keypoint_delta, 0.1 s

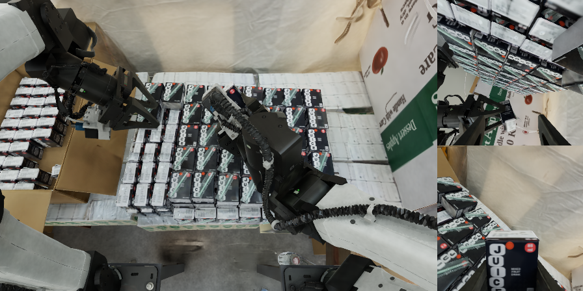R 31 391 276, -26 29 92, 75 -54 38, 47. L -136 395 262, 70 72 -4, -22 27 94, 58. Camera 631, -1 90 43, 100 1 0

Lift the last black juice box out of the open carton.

R519489501506524486501542489 L475494493475505529477533525
